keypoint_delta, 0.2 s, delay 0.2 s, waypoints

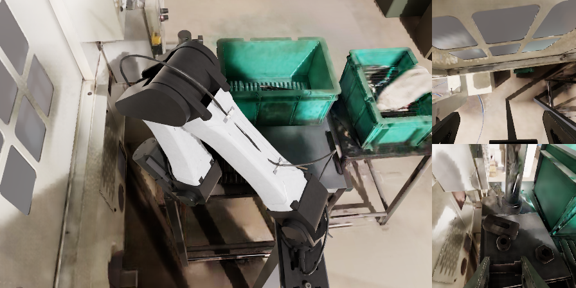R -74 691 470, -2 40 92, 100 0 3, 34. L -116 304 -226, -49 87 1, 2 0 100, 92. Camera 776, 1 84 54, 100 -1 0

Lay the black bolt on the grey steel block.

R500508506511500500489500500 L500500500500499500500499500
